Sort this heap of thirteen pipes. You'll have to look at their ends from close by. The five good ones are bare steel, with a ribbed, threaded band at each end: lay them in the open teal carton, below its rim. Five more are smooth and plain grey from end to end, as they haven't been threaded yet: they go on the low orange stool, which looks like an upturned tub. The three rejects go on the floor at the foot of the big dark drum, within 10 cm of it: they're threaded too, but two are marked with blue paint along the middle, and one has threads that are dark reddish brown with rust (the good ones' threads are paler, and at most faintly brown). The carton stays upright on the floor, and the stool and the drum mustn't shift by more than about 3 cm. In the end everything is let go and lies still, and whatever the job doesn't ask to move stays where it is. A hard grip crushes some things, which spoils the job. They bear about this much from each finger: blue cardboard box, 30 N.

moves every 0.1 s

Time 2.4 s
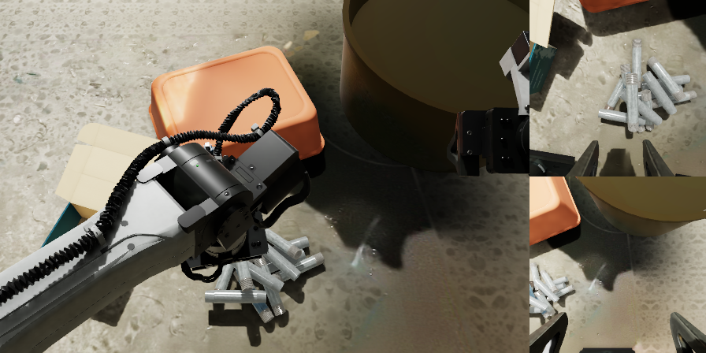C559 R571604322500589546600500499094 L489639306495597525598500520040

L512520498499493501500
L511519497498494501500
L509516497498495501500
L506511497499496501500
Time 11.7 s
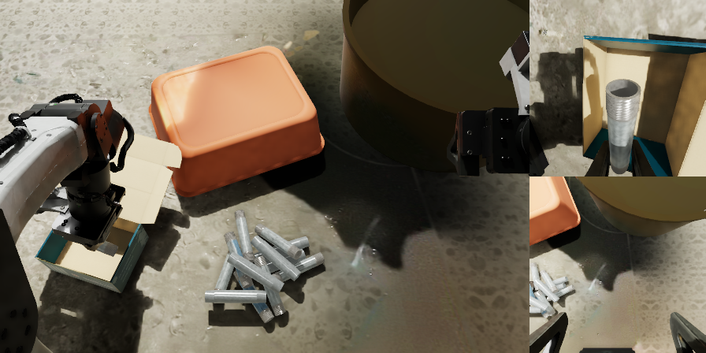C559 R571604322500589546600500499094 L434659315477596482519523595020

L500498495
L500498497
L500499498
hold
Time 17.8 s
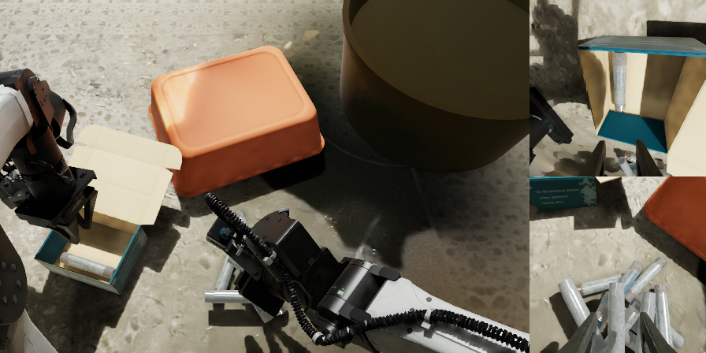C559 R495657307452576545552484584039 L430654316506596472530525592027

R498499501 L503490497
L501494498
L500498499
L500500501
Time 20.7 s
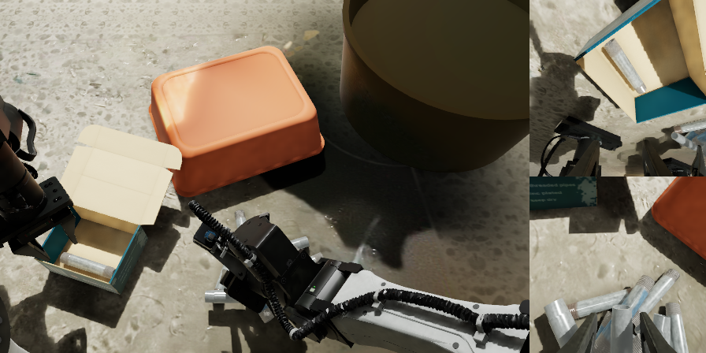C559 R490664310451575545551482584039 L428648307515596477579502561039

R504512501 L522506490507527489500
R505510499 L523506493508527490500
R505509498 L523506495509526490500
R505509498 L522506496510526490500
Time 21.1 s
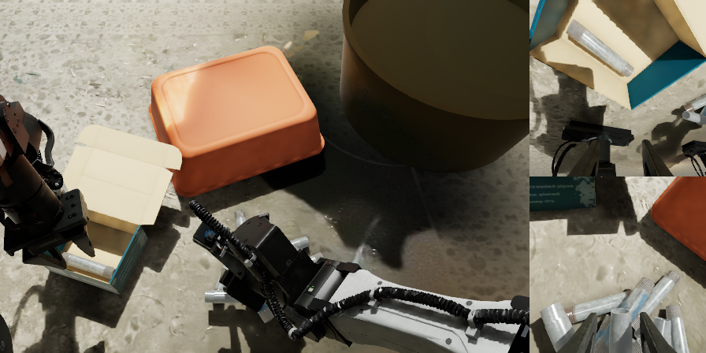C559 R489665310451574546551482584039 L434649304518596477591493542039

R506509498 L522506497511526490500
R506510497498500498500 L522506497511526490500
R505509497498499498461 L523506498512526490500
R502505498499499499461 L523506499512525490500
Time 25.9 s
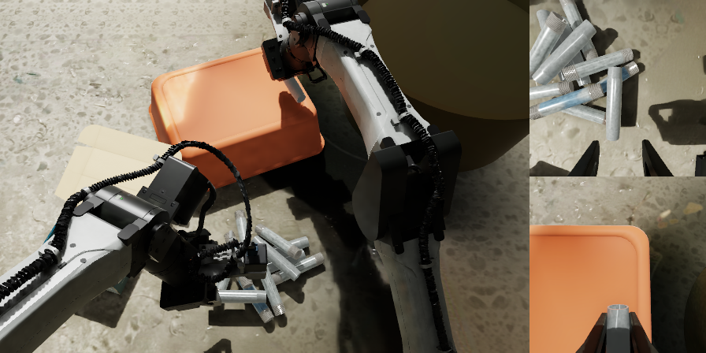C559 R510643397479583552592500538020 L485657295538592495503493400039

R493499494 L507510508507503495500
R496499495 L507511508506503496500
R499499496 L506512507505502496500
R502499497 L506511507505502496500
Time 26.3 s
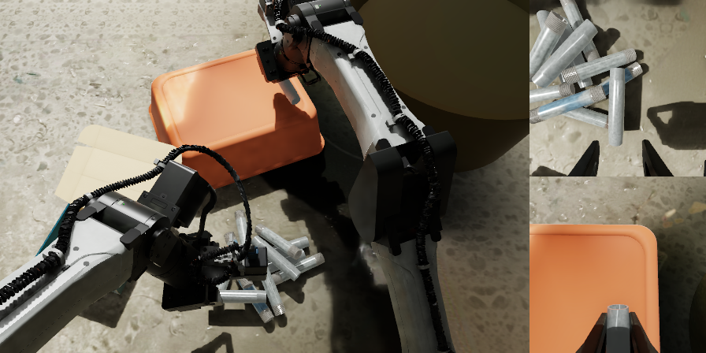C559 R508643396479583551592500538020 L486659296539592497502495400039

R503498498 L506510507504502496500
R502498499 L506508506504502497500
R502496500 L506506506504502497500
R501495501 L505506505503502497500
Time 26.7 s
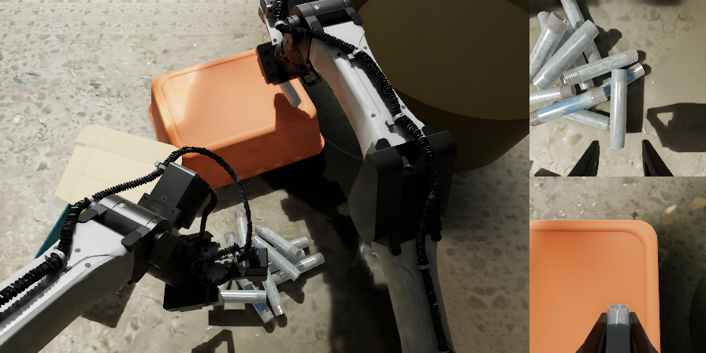C559 R508644395479584550592500538020 L486659296539592498502497400039

R501495501 L504506505503502497500
R501495501 L504506505503502497500
R501495501 L504505504502501497500
R501495501 L503503504
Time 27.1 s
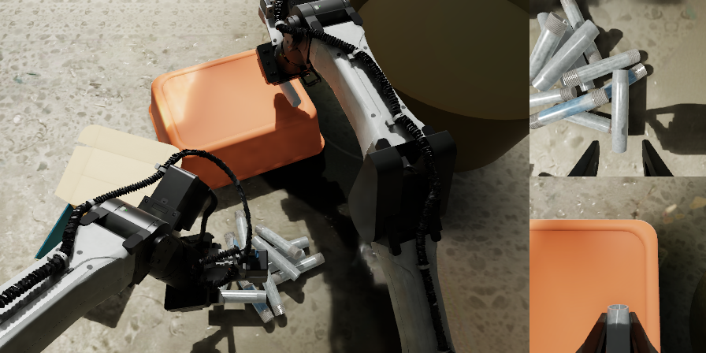C559 R509644395480584550592500538020 L486661297540592499501498400039

R500495501 L503501503
R500495501 L502501502
R499495501
R499495501
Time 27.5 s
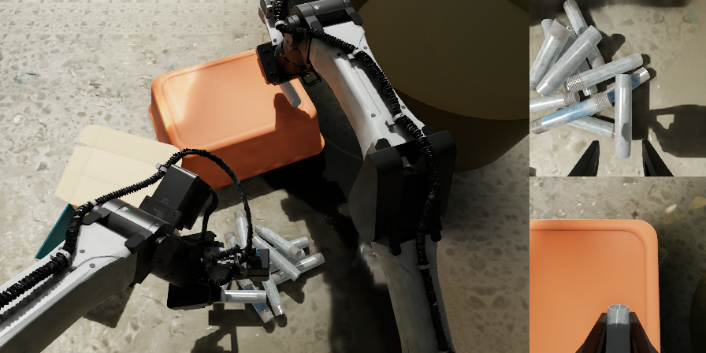C559 R509644395480584550592500538020 L487661298542591500500499400039

R499495501
R500495501
R500496501
R500497500
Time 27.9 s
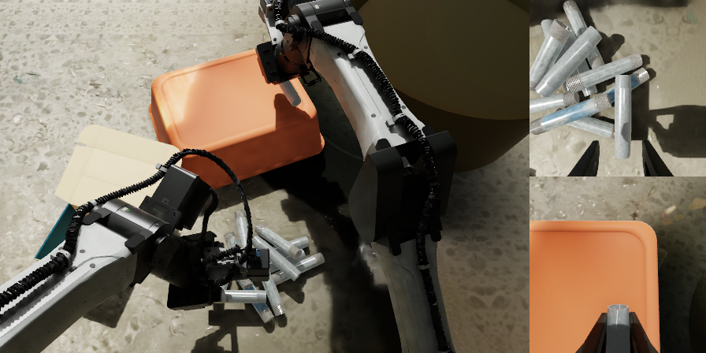C559 R508643395479584550592500538020 L488661298542591499500499400039

R499497500
R499497500
R500497500
R500497500
R500497500
R500497500
R500498500
R500498500
R500498500
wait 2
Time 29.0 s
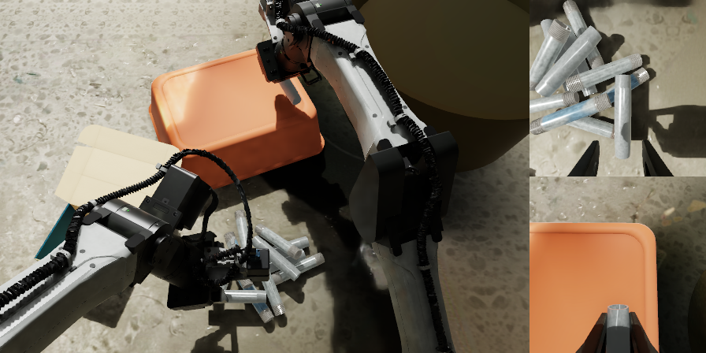C559 R508642395479584551592500538020 L488661298542591499500499400039

R500502500
R499503500
R499502500
R501509504 L503509499
R502515507501500500490 L507518497500501498500
R501521508 L508524497
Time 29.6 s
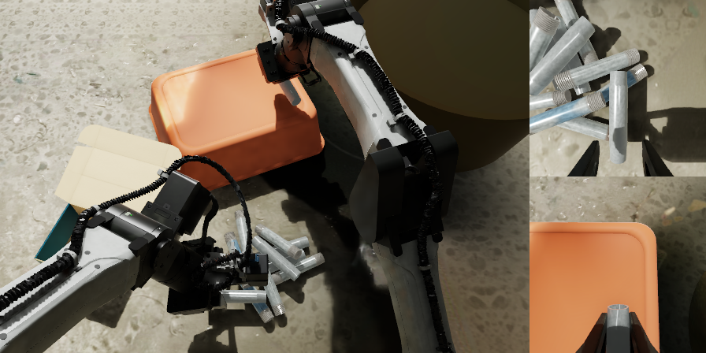C559 R508644395479584550592500538020 L487665296541591497500497400039

R498524509 L510522502501501497500
R498516510 L512515505503501496500
R497511512503500501490 L513511507504501496500
R498511510 L511507505504501497500
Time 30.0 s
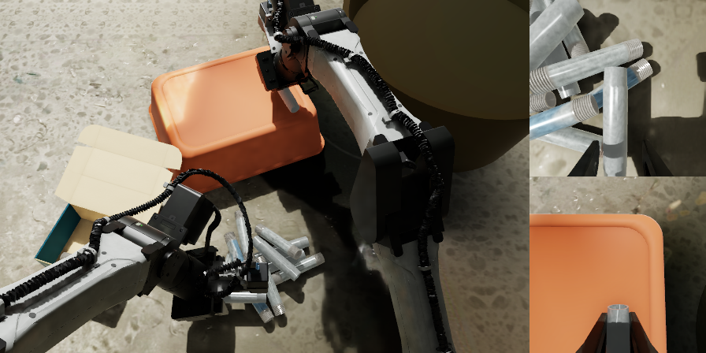C559 R508649396479584550592500538020 L487672296541591497500496400039

R498512509 L510506504503501497500
R498513508 L509503503503501497500
R499513507 L508500503502501498500
R499514506 L506499502
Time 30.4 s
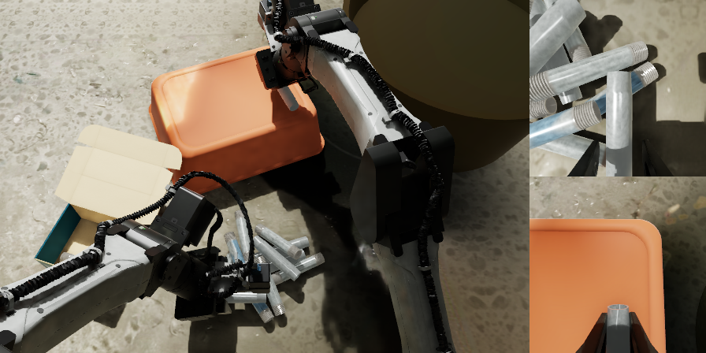C559 R508648397479583551592500538020 L488673296543590498500498400039

R499514505 L506499501
R499515505 L506499501
R499515505 L506499501
R499515504499500500514 L504499502501500499462
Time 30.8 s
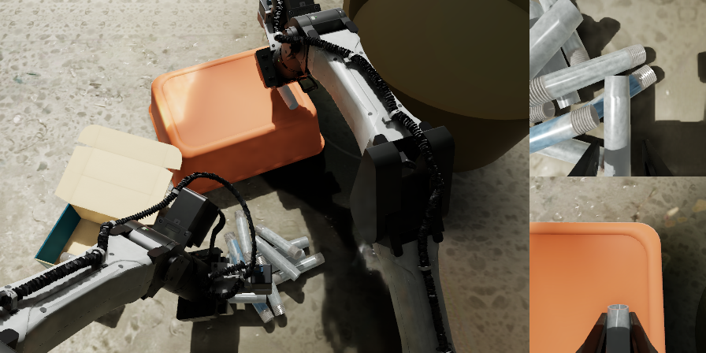C559 R508648398479582553592500538020 L489673296543590498499498400029

R500516503499500500509 L503498503501500499462
R500516501498500500507 L502499502501500500482
R501517499497500499500 L501498502501500500481
R502515498497500499500 L501498502501500500481
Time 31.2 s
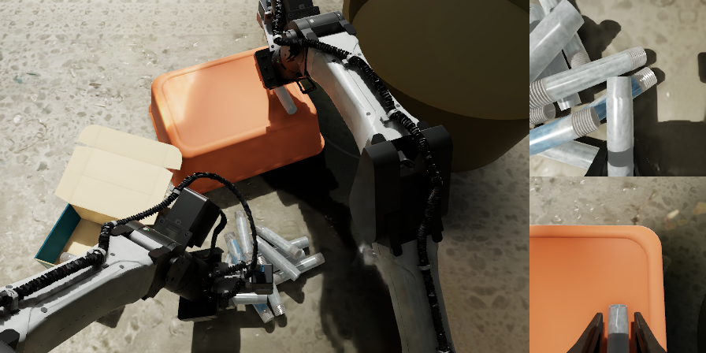C559 R507649399478582553592500538029 L489673296543590498499498400020

R502511498 L501499502
R501506498 L501499502
R502490498 L500486506502499499490
R502476496501500500500 L499474509502498499490
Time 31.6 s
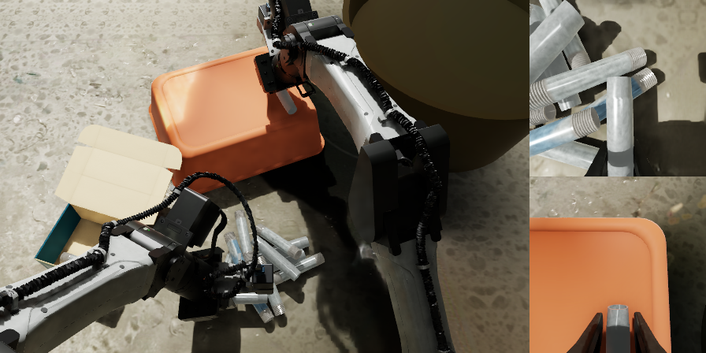C559 R507651399479583552592500538029 L490673297544590498499498400020

R505466492 L497462512502493502490
R509460487 L494455511501488505490
R518465474499497500510 L488460510498481508490
R526466464500495500510 L483468510494477509490
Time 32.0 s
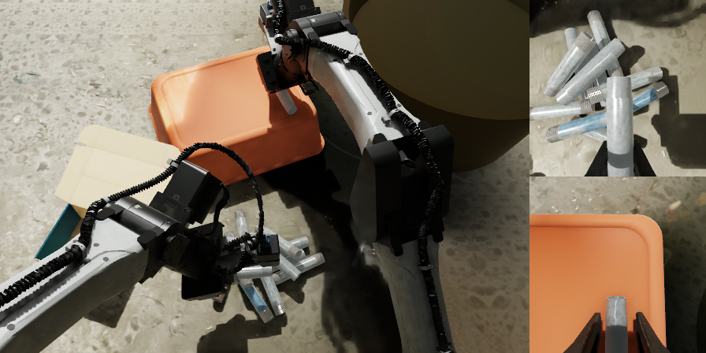C559 R510651395480585548592500539035 L491661303542590506510502401020

R525463467502495500506 L482480505492480509490
R519454472507494502500 L483483507493480508490
R513455473509493503500 L484484509493479508490
R510465470507492503500 L486485511494480507490
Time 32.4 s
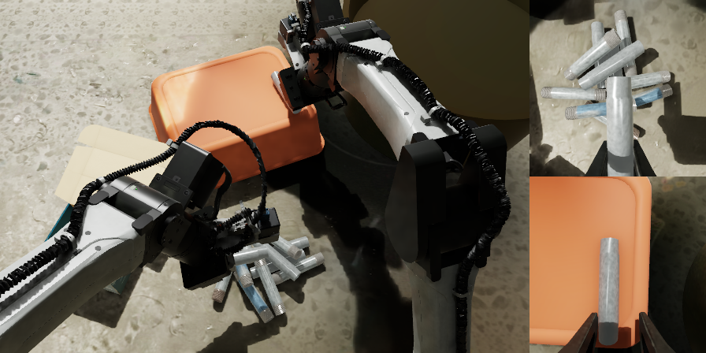C559 R519649383480587544591499542038 L490655306537592509527498404020

R509467468507492503500 L486486515494479507490
R509469467508492503500 L485488517494478507490
R508470468507493503500 L485490516494480507490
R506469467507493504500 L484488519496479507490
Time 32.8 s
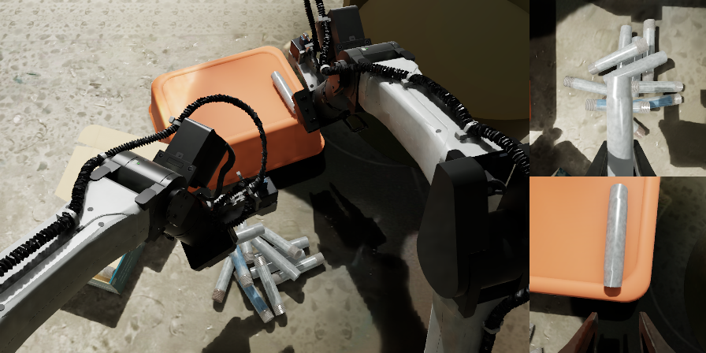C559 R523648372478588543588500547038 L489651312532594511544496410020

R506470466508492504500 L483487521496477507490
R505474467507493503500 L483487520497479506490
R504476465507492503500 L483487522497478506490
R502477464507492503500 L482488523497477507490
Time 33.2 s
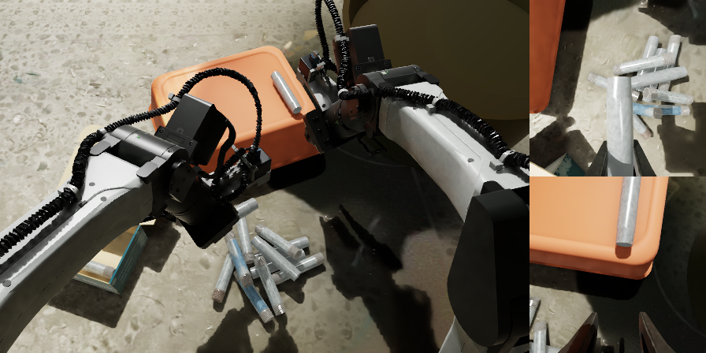C559 R526647362475587542586500551038 L487647318528595515558495419020

R502479465506493503500 L483489521497479507490
R500480464506493503500 L482490522498478507490
R499482463507492504500 L481490523498477506490
R499484464506493504500 L481491522499478506490
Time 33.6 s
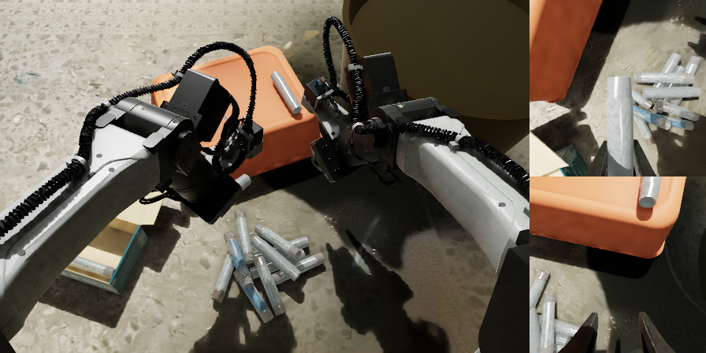C559 R528648348472587541583500556038 L486644327522596519574496433020

R497485463506492504500 L481490524499478506490
R495486463506492503500 L481490525500477506490
R495488465505493503500 L481491523500479506490
R491489463505492503500 L480491524500477505490
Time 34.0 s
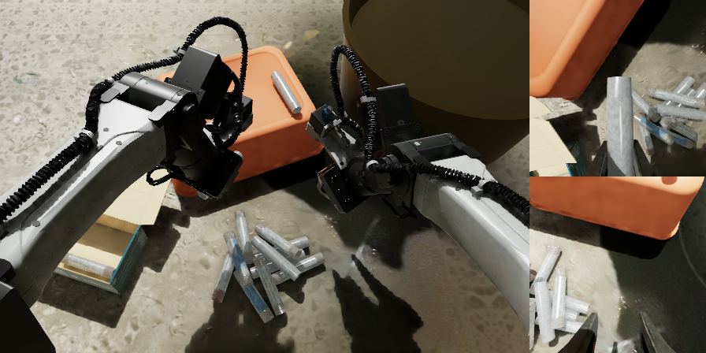C559 R530649337470586540580500560038 L484641334516596523585498448020

R489491461505492503500 L479491526500476505490
R487492462504492503500 L480492524501478505490
R483493461504491503500 L479492525501478505490
R481495461504491504500 L479492525502477505490
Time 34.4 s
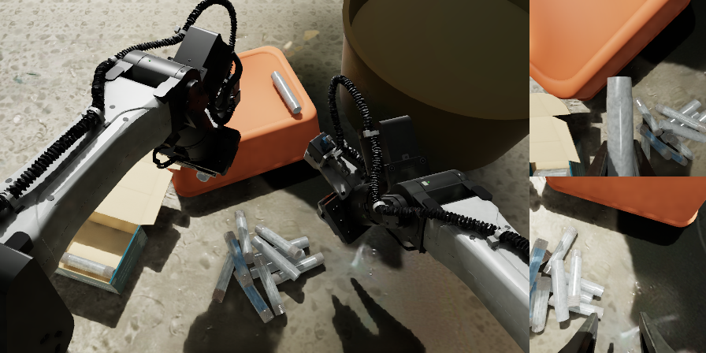C559 R528651325467586539576500564038 L482639342511596526594499465020

R483498462504492504500 L479492525502478505490
R480499463504493504500 L478493526502477505490
R478499465504494504500 L478494527502476505490
R479499469503495503500 L478494525502478505490
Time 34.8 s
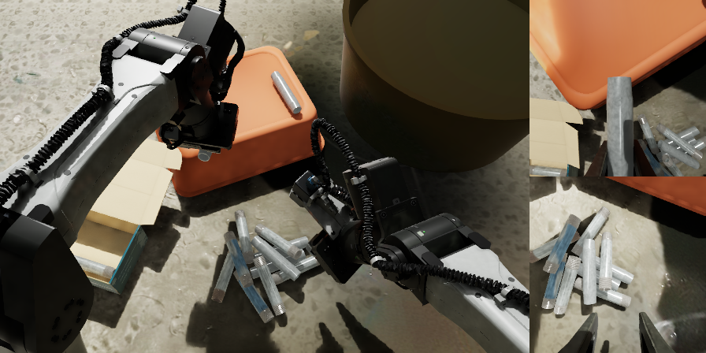C559 R523654312462585536569500572038 L481637350505595530599500484020

R481503472503497503500 L477495528503476505490
R481506475503498503500 L475494531504473505490
R485512484503500503500 L474495536505470504490
R491512497503503503500 L473497536506470504490
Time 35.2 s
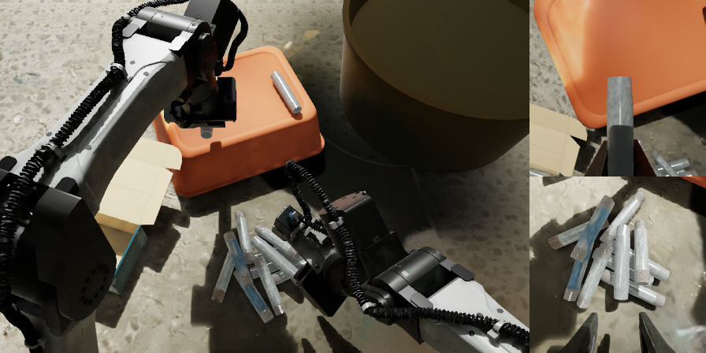C559 R518659303460586532565502576038 L479636359500594534600499503020

R496505506504504503500 L474499525504476505490
R496499507504503503500 L478502520504479504490
R497494505504502503500 L481504517503481504490
R498494503504502502500 L482504518504482503490
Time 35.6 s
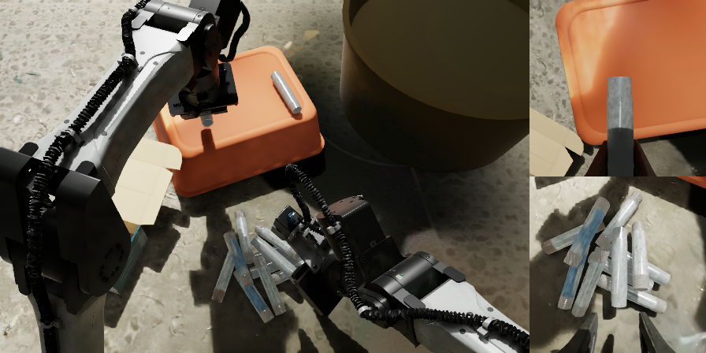C559 R517662305459584535567502575038 L477637366494593537598498522020

R499495501503502502500 L483504516504484504490
R499495500 L483505511503488504490
R499494499 L484503510503492505490
R498494500 L485504509503494505490
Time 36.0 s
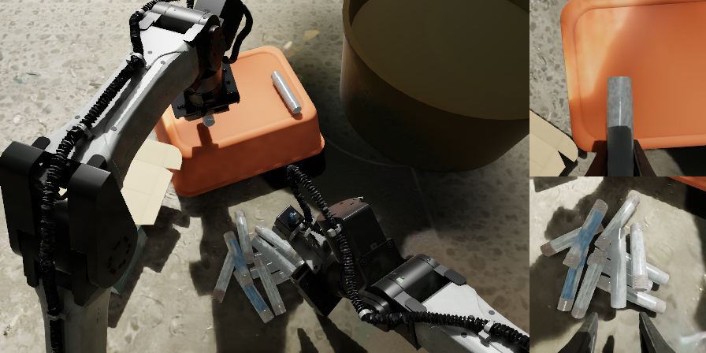C559 R517661305459584536568501573038 L477640368491593536595498531020

R499496500 L485506509503495505490
L486509509503496505490
L486511509503496505490
L485509508502496505490
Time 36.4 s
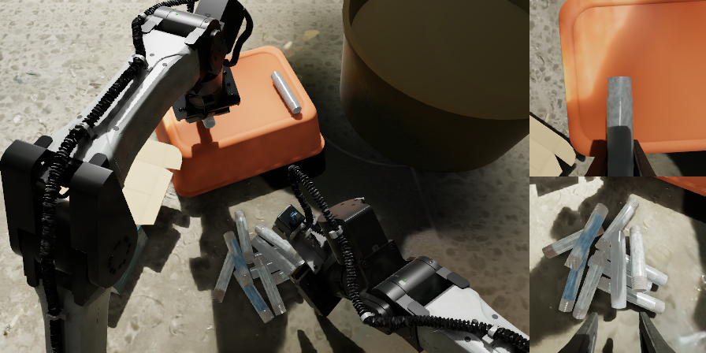C559 R517660305458583537568501573038 L477642369490593536595497532020

L486505508503496505490
L485503508503496505490
L485503507503496505490
L485503506502497505490
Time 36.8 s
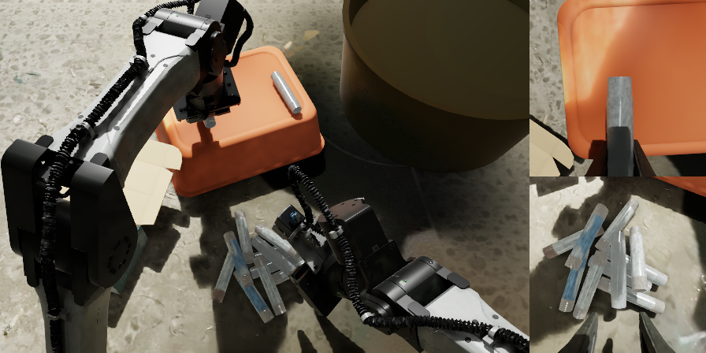C559 R517660305458583538568501573038 L477642369490592537595497532020

L485503506502497505490
L486501506502497504490
L489501504502498503490
L494501502
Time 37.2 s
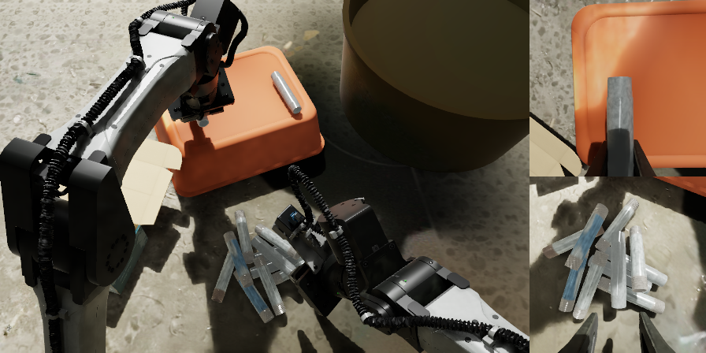C559 R517660305458583538568501573038 L474643371486591538594500535020

hold
L502497500
L502497500
L502497500
L502497500
L502497500
L502497500
L501497500
L502497500
L501497500
L501497500
L501497500
L501497500
L501497500
L500497500
L501498500
R498510501500499499494 L496502501501499501490
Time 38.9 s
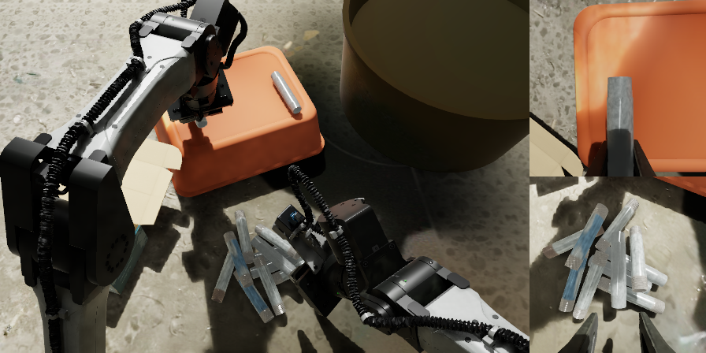C559 R517661305458583538568501573037 L473643371485591538594501535020

R497517502500499499494 L492506502
R497518503 L491507502
R497518505 L491513502501498501490
R496514507 L491514501
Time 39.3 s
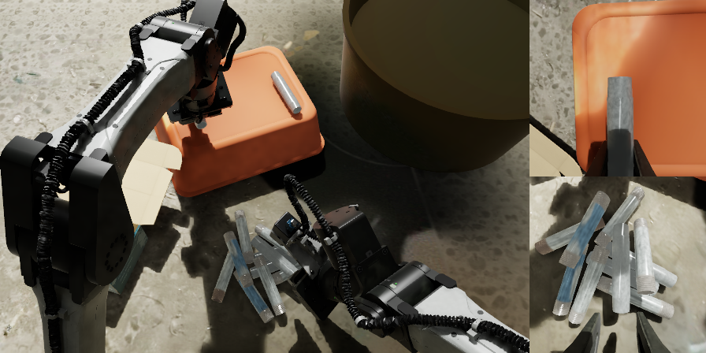C559 R516665304459583536567501574033 L472645371485591539594501535020

R496514507 L493514501
R497511506 L494510501
R497509506 L494508502
R497509506 L494509501
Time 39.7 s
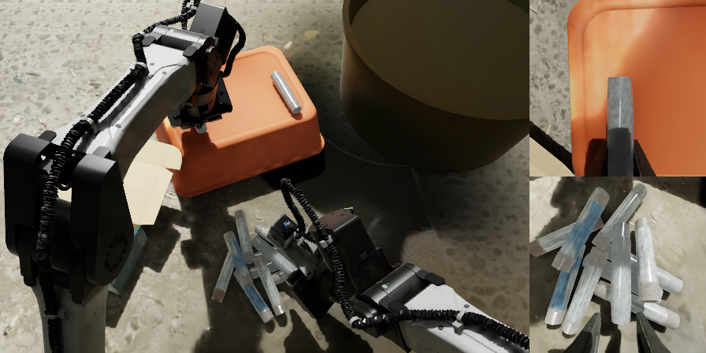C559 R515669306458583537567501574033 L472648372485591539594501535020

R498511505 L493510501
R499512503 L493511500
R499511503 L493510501
R499508503 L493508500
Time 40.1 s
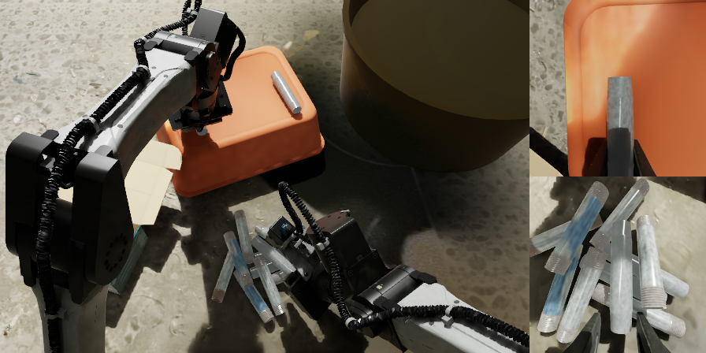C559 R514671306458583537567501574033 L472650372485591539594501535020

R500505503 L493506500
R500504503 L493506499
R501504502 L493505499
R501504501 L493505499
